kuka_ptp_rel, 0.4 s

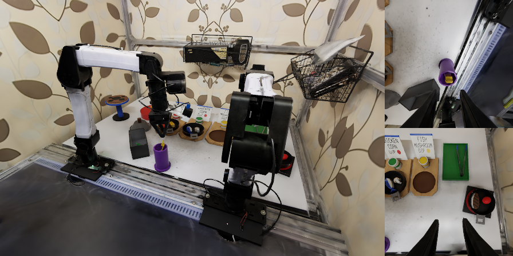R joints 3 56 54 -54 2 3, 254 -299 190, 55 0 -83, -1 -100 0, 42. L joints -70 98 92 -80 5 3, 104 -2 175, -7 -9 -99, -95 -31 9, 42. Camera -390 -300 533, 80 29 -52, 34 -94 0

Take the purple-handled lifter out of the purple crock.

R: PTP_REL {A1 0.09, A2 0.02, A3 0.03, A4 0.08, A5 0.06, A6 0.08}
R: GRIP(41.9)
L: PTP_REL {A1 -0.03, A2 -0.09, A3 0.00, A4 -0.10, A5 -0.09, A6 -0.11}
L: GRIP(42.2)
